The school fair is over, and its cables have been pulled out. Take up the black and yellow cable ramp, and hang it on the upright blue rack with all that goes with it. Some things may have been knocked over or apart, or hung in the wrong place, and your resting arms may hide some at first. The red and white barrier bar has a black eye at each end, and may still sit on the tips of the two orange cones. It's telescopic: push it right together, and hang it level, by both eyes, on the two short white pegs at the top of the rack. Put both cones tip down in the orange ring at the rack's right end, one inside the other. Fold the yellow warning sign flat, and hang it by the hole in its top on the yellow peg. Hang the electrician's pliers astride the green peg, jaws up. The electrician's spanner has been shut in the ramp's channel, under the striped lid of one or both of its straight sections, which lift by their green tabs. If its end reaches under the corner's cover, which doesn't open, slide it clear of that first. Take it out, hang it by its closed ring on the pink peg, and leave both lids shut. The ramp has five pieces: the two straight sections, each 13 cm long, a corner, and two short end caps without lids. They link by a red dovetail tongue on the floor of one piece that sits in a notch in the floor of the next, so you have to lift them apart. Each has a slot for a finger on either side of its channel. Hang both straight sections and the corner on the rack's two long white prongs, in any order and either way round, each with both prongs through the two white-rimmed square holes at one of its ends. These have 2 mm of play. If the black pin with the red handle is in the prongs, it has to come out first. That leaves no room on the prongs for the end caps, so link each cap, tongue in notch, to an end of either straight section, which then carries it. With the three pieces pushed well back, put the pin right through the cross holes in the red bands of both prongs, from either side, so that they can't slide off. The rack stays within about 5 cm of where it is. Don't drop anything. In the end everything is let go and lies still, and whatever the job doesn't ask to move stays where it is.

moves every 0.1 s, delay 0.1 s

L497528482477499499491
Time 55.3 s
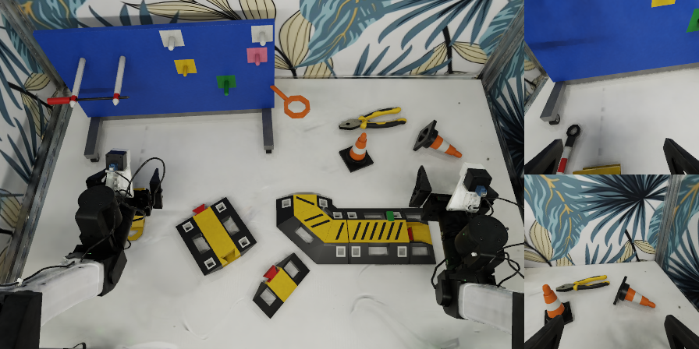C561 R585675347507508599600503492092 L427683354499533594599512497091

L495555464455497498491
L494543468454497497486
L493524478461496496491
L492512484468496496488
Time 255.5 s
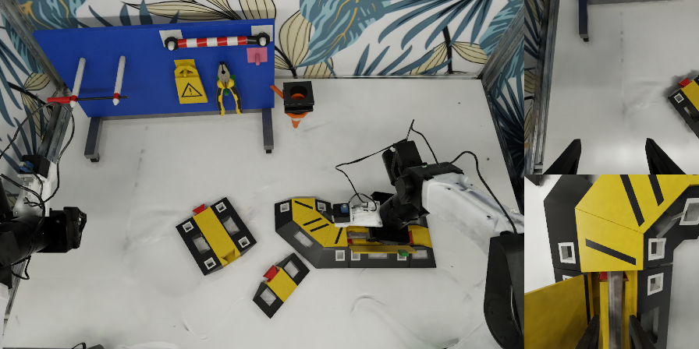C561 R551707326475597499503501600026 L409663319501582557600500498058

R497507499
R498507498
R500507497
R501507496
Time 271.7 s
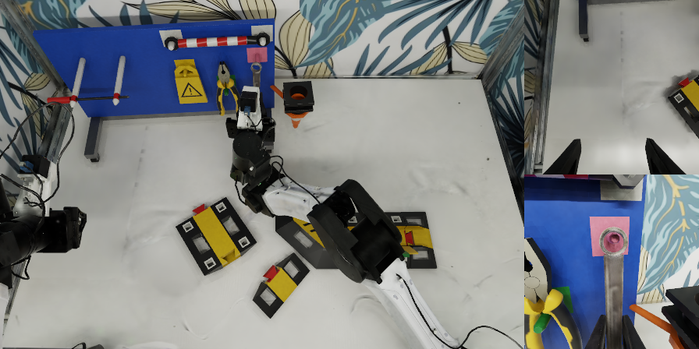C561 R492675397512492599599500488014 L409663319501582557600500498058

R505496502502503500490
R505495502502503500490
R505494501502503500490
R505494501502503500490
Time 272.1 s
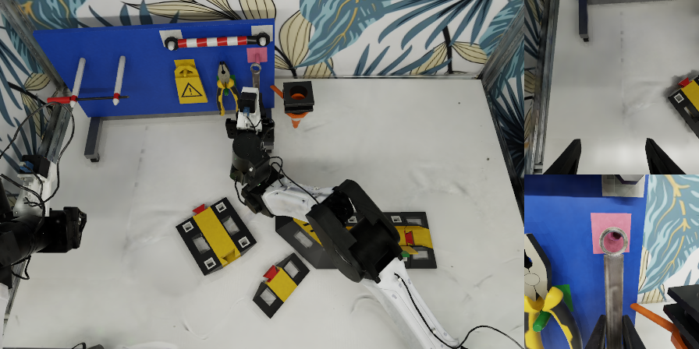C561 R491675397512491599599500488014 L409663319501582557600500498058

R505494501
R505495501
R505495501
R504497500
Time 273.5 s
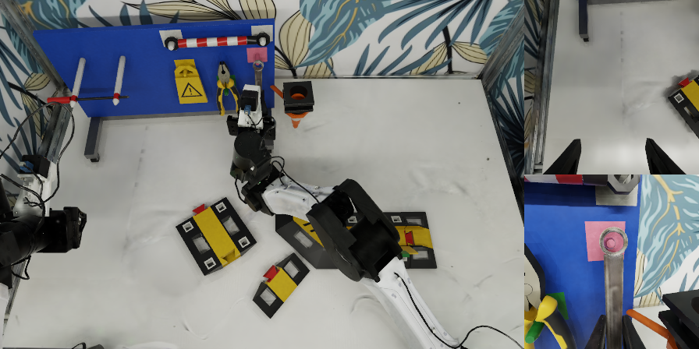C561 R493673398514489598599501486014 L409663319501582557600500498058

R499504505497499499490
R500505506497499498490
R499505507497499498490
R498504508
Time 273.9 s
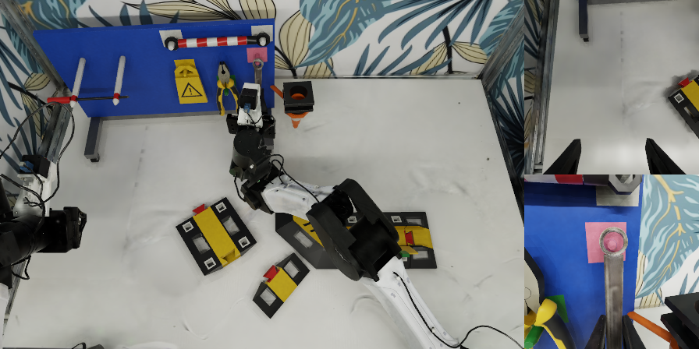C561 R493674399514489598599500486014 L409663319501582557600500498058

R499504509
R499504510
R499503509
R498501509499499500490
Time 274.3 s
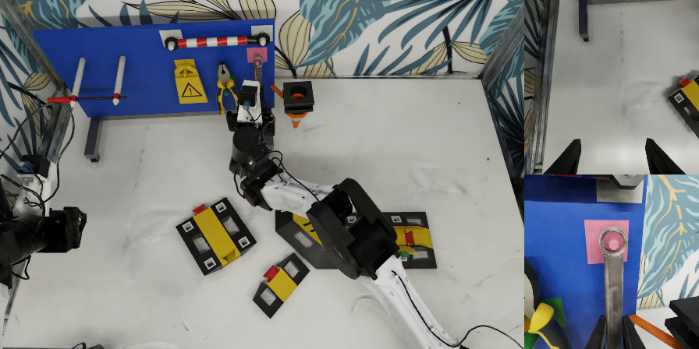C561 R493674401515490598599500485014 L409663319501582557600500498058

R498501507
R499500505
R499500503
R499500502
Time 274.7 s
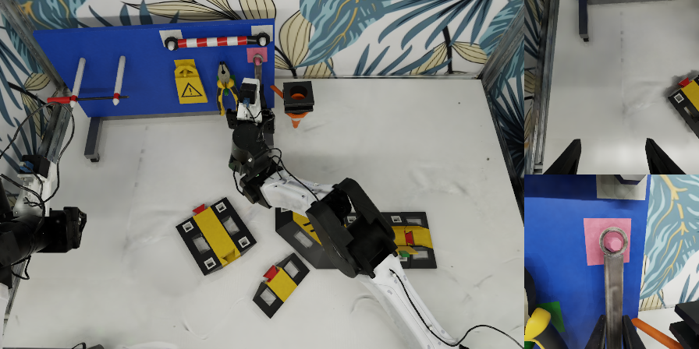C561 R493674402515489598599500484014 L409663319501582557600500498058

R499501502
R499501502
R499500502
hold
hold
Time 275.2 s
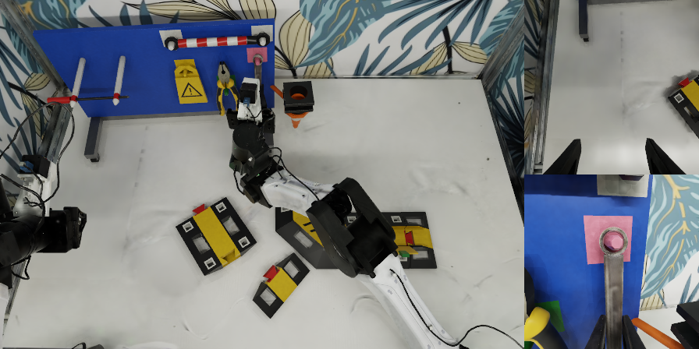C561 R492675402514490598599500486014 L409663319501582557600500498058

hold
R500498500
hold
hold
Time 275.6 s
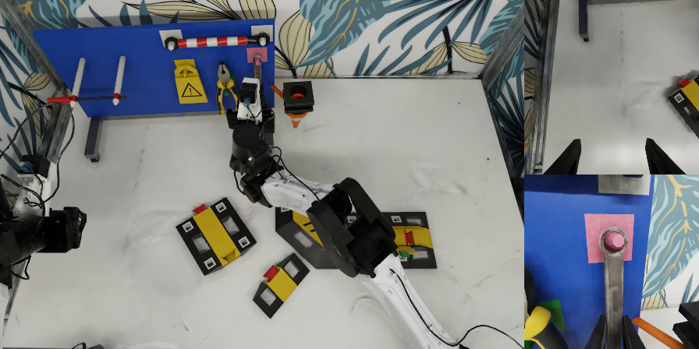C561 R492675402514490599599500486014 L409663319501582557600500498058

R500498500500500500519
R500498500500500500519
R500498500500500500516
hold
R500498499
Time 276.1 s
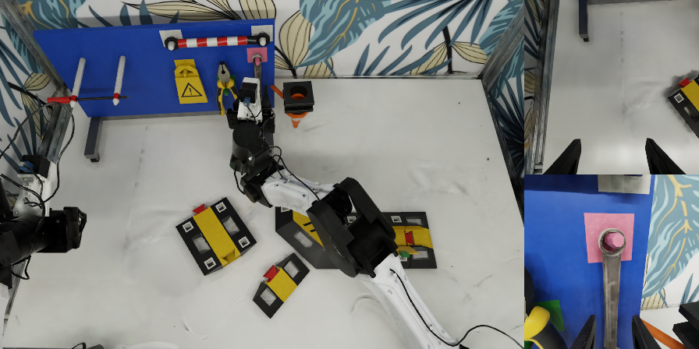C561 R492675403514491599599500486032 L409663319501582557600500498058

R500498499
R500498499
R500498499
R500498499
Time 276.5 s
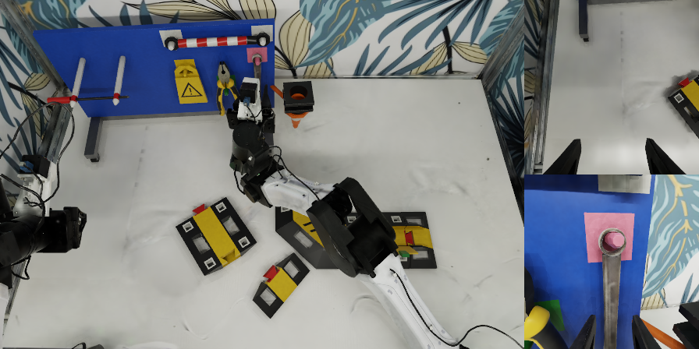C561 R492675403514491599599500486032 L409663319501582557600500498058

R500498499
hold
hold
hold
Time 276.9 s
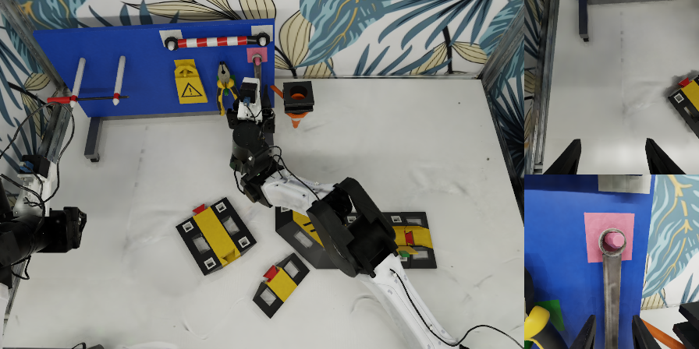C561 R492675403514491599599500486032 L409663319501582557600500498058

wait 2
R500497495
R500497491501500501500
R500498488
R500498487
R499497486502501502500
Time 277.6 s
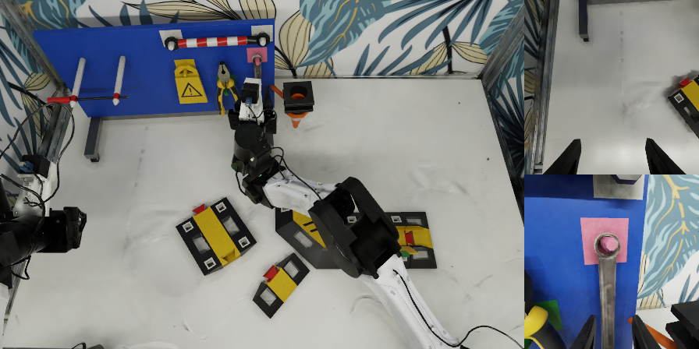C561 R493674401514491599599500486032 L409663319501582557600500498058

R499496484502502502500
R500496477502503503500
R502498470502503503500
R499508465497500504500
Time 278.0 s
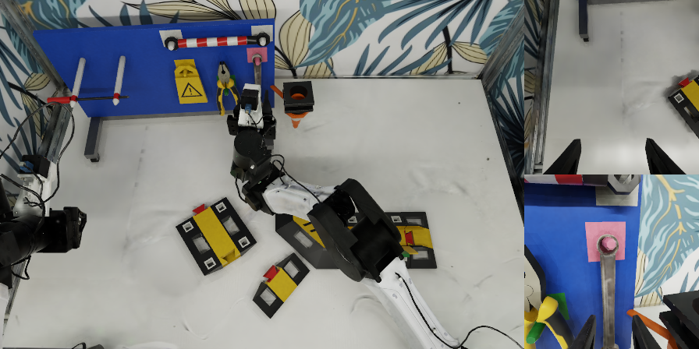C561 R493674395514490599599501486032 L409663319501582557600500498058

R496518464493497505500
R506519466486495508500
R517519468481495510500
R532513463475495512500
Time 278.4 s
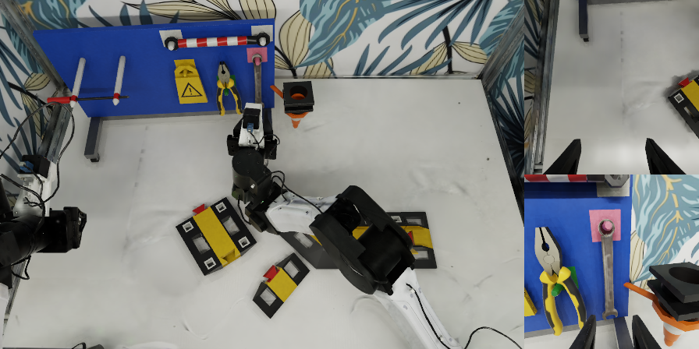C561 R494677383509502600599504491032 L409663319501582557600500498058

R538508456472494514500
R551510447469499517500
R561516441467504519500
R564528434465512520495
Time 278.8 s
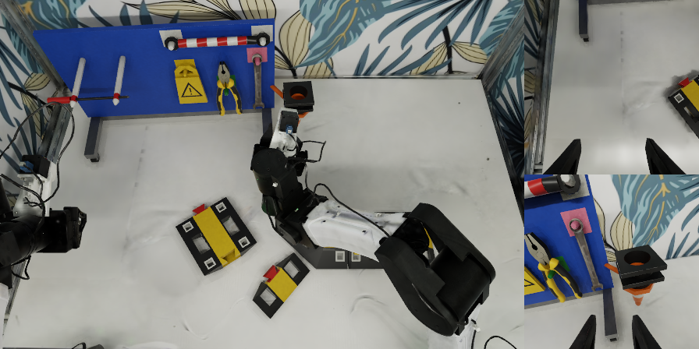C561 R508670367502525597597522492032 L409663319501582557600500498058

R565539428464517519495
R556550425463519518491
R551557422462519516494
R548558421461519515490
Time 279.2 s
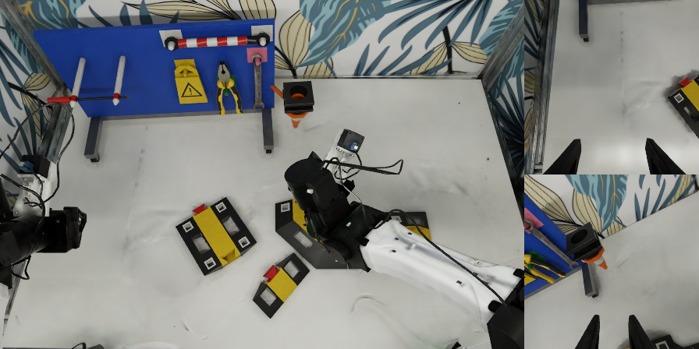C561 R526673347505552585586541470023 L409663319501582557600500498058

R547556421461518515493
R546552420461518515491
R546549420461517514494
R547546423463516513494
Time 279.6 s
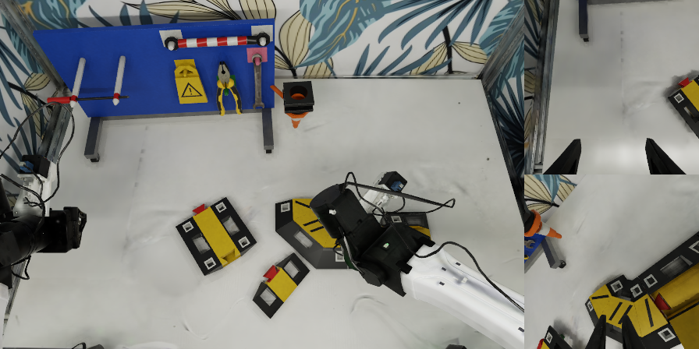C561 R537683325502577564570545444011 L409663319501582557600500498058

R547543426465515512500
R544535442473514508493
R540528458481514504500
R526520473487509500500
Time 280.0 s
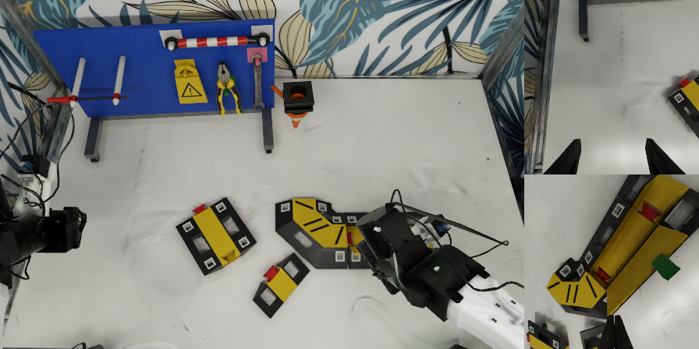C561 R551690309498589546552540424000 L409663319501582557600500498058

R515516482490504498500
R507513488492501496500
R506512491493500495500
R507512491493500495500
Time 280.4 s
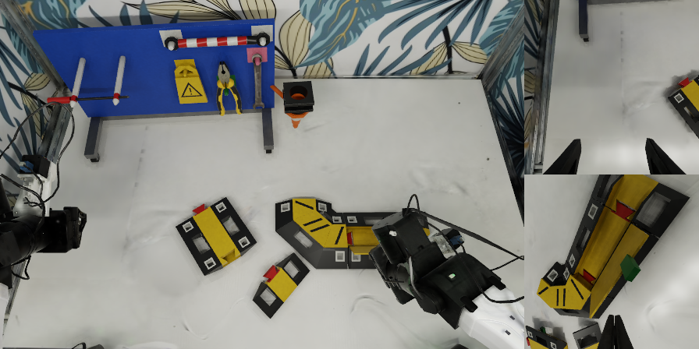C561 R553691307497590543548539421000 L409663319501582557600500498058

R507512491493500495500
R507510493494500495500
R505507495496500496500
R504503498
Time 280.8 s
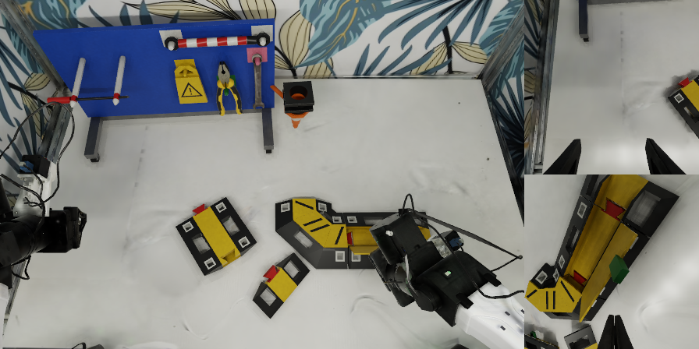C561 R554693304500593538549533419000 L409663319501582557600500498058

R502501500
hold
hold
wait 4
R497507511503498502500
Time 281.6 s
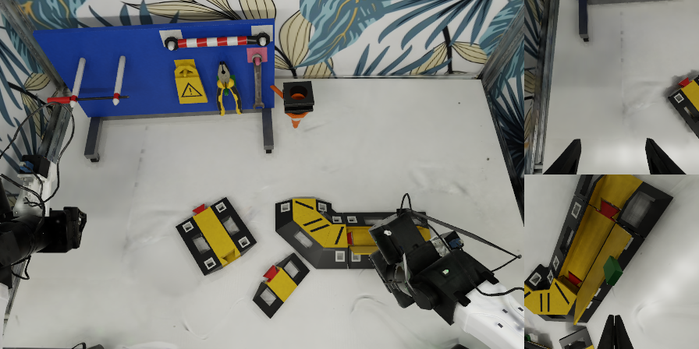C561 R554694304501593537549532419000 L409663319501582557600500498058

R492514521505496504500
R496519518500496502500
R497517512495496502500
R495505513494497503500
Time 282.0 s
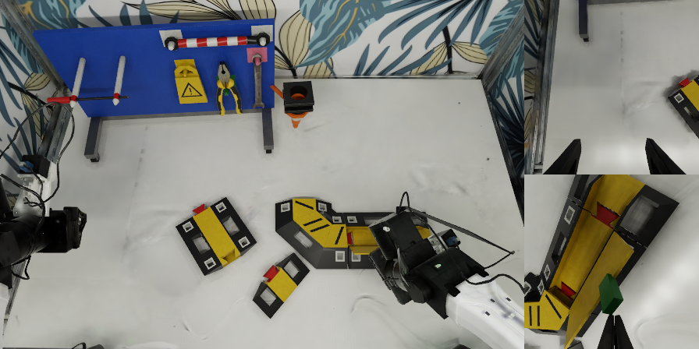C561 R556700307504594534551528418000 L409663319501582557600500498058

R493495516494498504500
R490487522495498505500
R490484523495498505500
R492488520494498504500
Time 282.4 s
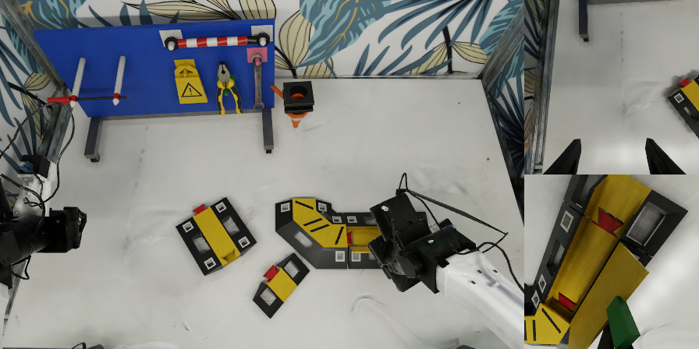C561 R557700312504596527550522416000 L409663319501582557600500498058

R492491518493498504500
R492493519494498504500
R492494521494499504500
R491497522496499504500
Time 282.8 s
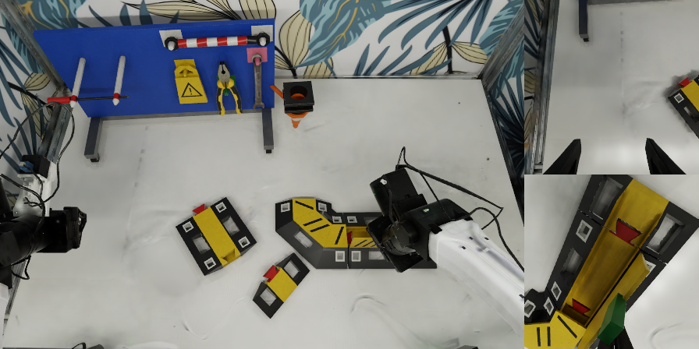C561 R557699318504598520550516415000 L409663319501582557600500498058

R491499524497499505500
R491503525498499505500
R492505524499499505500
R491504521500499505500
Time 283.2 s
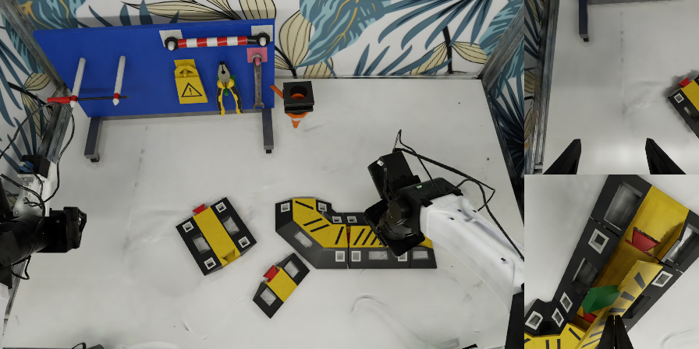C561 R556702324503599515550511414000 L409663319501582557600500498058

R491505517501499505500
R492504515501500504500
R492505514501500504500
R492503512501500504500
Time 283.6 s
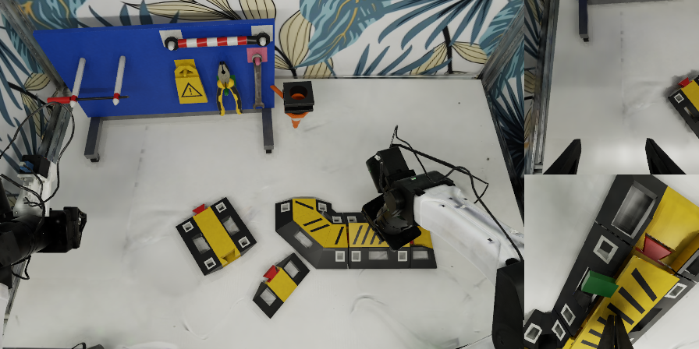C561 R556705326503599513550509414000 L409663319501582557600500498058

R493503510501500504500
R493503509501500504500
R494504507500500504500
R494504506499500504500
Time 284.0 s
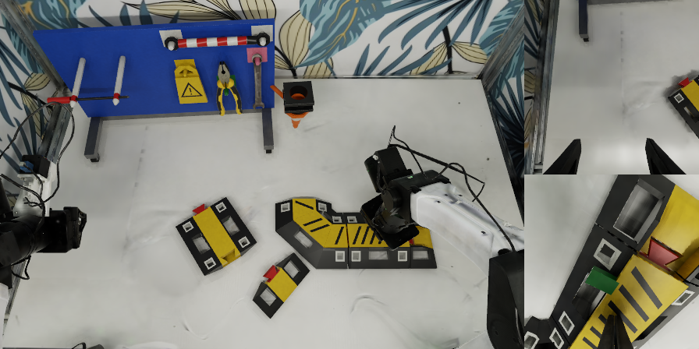C561 R556707327503599512550508414000 L409663319501582557600500498058

R493503505500500504500
R494503505500500503500
R494503505500500503500
R494502505500500503500
R494502505500500503500
R494503505500500503500
R494503505500500503500
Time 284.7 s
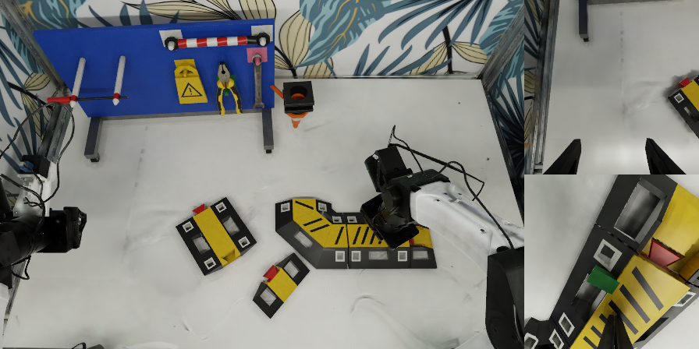C561 R556707327503599511550508414000 L409663319501582557600500498058

R494502504500500503500
R495502504500500503500
R495502503
R496502503
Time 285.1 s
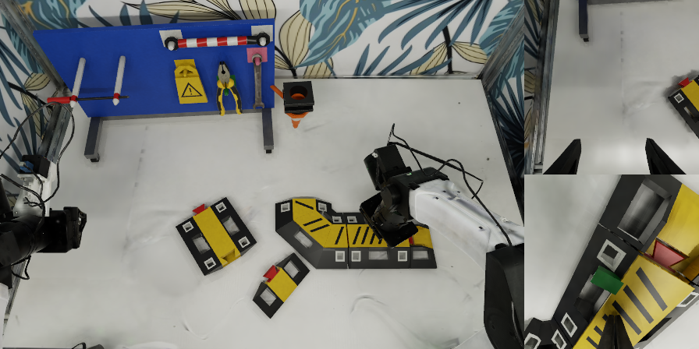C561 R556707328502599511550508414000 L409663319501582557600500498058

R497502502
R497502502
R497502502
R497502502
R497502502
R497502502
R497502502
R497502502
R497502502
R494484506504492501500
R492466511508485500500
R483463500513473499500
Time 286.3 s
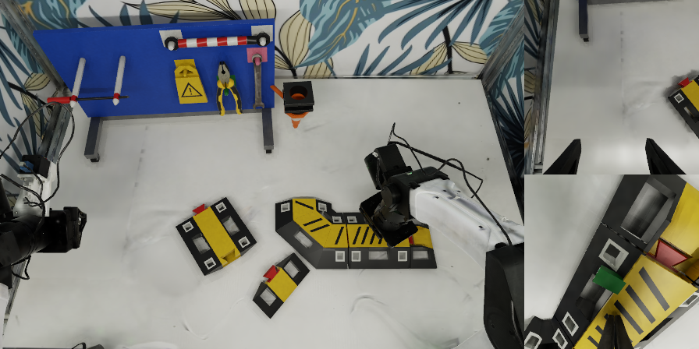C561 R555706329501599512553510416000 L409663319501582557600500498058

R477464486517464497500
R473471470518457496500
R475480465518456494500
R476483473521457493500
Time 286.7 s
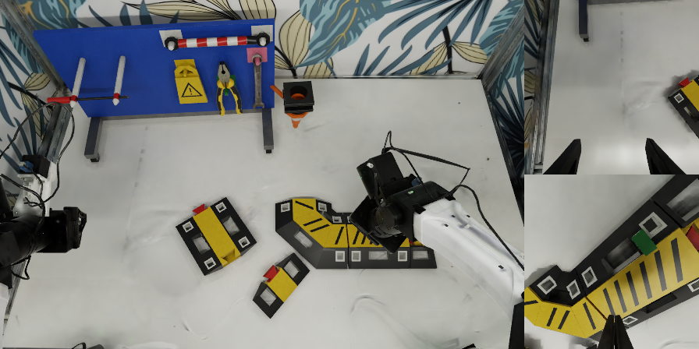C561 R546698322493596526581521445000 L409663319501582557600500498058

R473482480524459494500
R466481486528460496514
R461481490531461497511
R455486489532460497523
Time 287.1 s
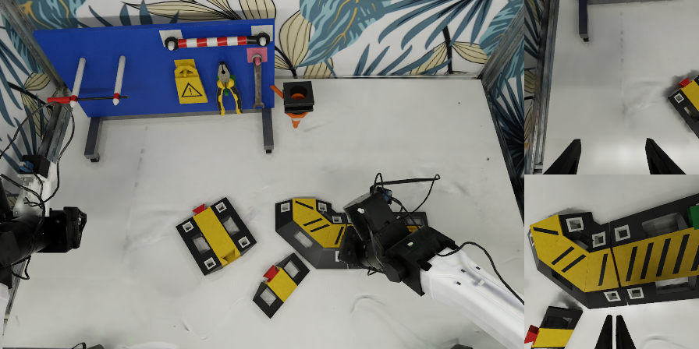C561 R536696313481590539596525490013 L409663319501582557600500498058

R451488489533460498514
R449488487534460499523
R447486487534460501515
R448487485532461502523
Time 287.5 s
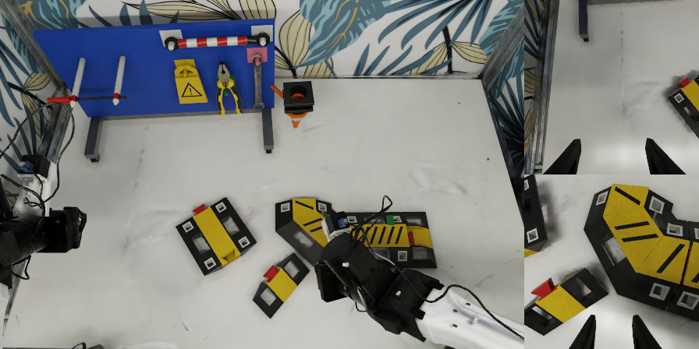C561 R521700304464580547590517540040 L409663319501582557600500498058

R448489483530461503515
R462500482522469500518
R476509481514477497510
R486502489509487500505
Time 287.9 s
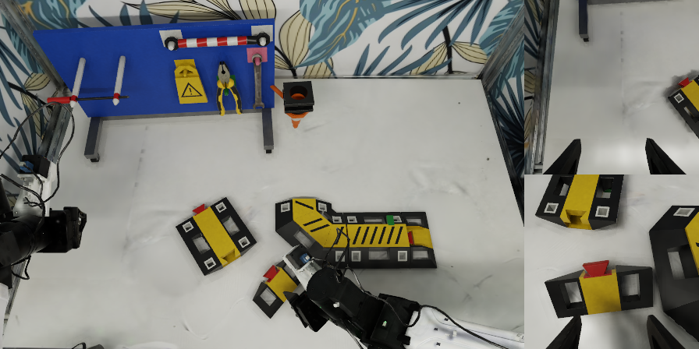C561 R510704297450574545570504571064 L409663319501582557600500498058

R491495497506494502500
R493489502505498504500
R494489502504499504500
R495490502504499504500
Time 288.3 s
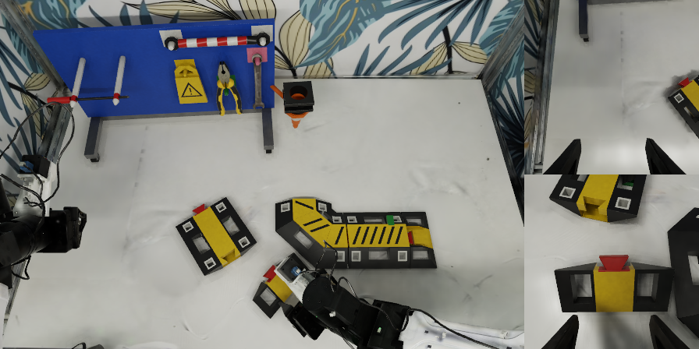C561 R509705295448574544566501575064 L409663319501582557600500498058

R496491502503500504500
R497492501503500503500
R498493501502500502500
R499495501
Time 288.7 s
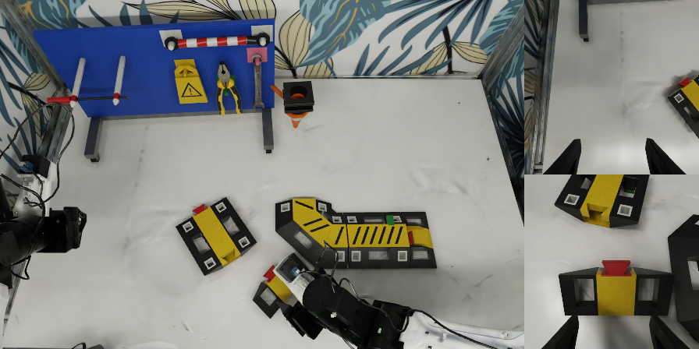C561 R508703295446571545565501576064 L409663319501582557600500498058

R501498501
R501499501
hold
hold
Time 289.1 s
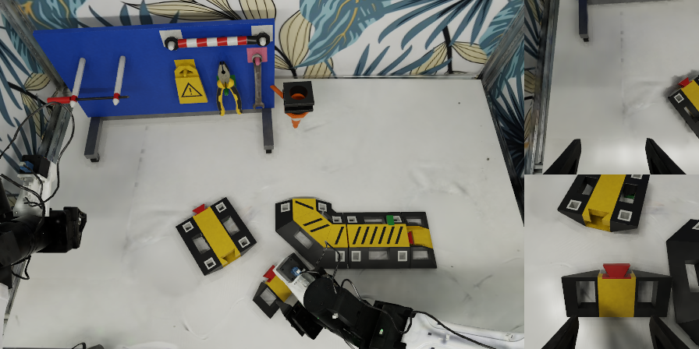C561 R507703296446570546565501576064 L409663319501582557600500498058

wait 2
R498501504500501501500
R494502507501500502500
R492505508
R492508508500500500500
R492508507
